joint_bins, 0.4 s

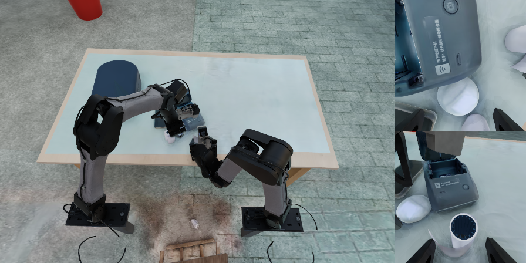R joints 56 113 31 52 41 19, 305 -50 32, 90 16 -39, 19 -98 3, 61. L joints -34 121 90 -48 8 33, 355 51 37, 7 -20 -98, -93 -37 1, 81. Camera -132 -27 843, 51 -1 -86, 2 -100 2

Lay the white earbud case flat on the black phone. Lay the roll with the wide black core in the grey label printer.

126 131 130 129 127 127 166 127 132 126 134 128 127 221
